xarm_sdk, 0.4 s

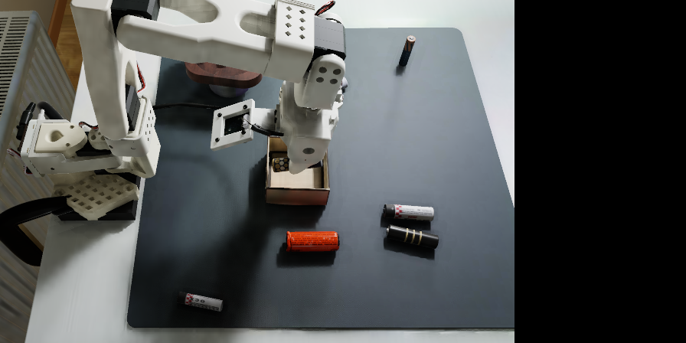R 188 -2 57, -10 3 -100, -2 -100 -3, 13. Camera 150 -281 476, 0 52 -85, 100 -1 0
arm.set_servo_cartesian([188.2, -2.2, 56.9, -178.3, 5.5, -1.0])
arm.set_gripper_position(99)

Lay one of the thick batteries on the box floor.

arm.set_servo_cartesian([189.4, -2.2, 49.7, -178.4, 4.0, -1.0])
arm.set_gripper_position(0)
